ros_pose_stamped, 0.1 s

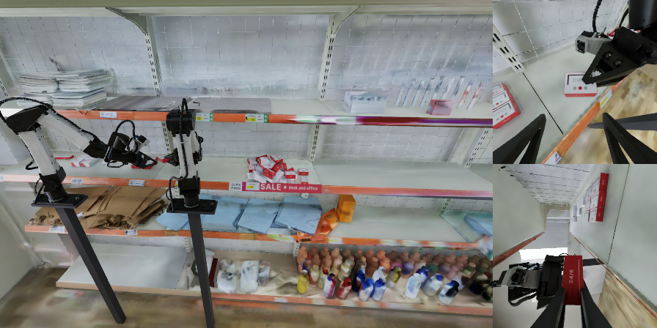R 247 -114 118, 12 97 -19, 1 -20 -98, 18. L 213 -48 124, 62 -61 -49, -66 -74 9, 78. Camera -758 -599 666, 87 6 -49, 7 -100 0
right_pose: {position: {x: 0.2469, y: -0.1141, z: 0.1180}, orientation: {x: -0.771, y: 0.034, z: -0.052, w: 0.633}}
right_gripper: {position: 0.0179}
left_pose: {position: {x: 0.2130, y: -0.0483, z: 0.1239}, orientation: {x: 0.815, y: -0.284, z: 0.457, w: 0.217}}
left_gripper: {position: 0.0781}

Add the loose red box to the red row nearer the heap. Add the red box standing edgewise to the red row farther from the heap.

right_pose: {position: {x: 0.2469, y: -0.1141, z: 0.1179}, orientation: {x: -0.771, y: 0.034, z: -0.052, w: 0.633}}
right_gripper: {position: 0.0000}
left_pose: {position: {x: 0.2156, y: -0.0580, z: 0.1416}, orientation: {x: 0.802, y: -0.281, z: 0.470, w: 0.239}}
left_gripper: {position: 0.0792}
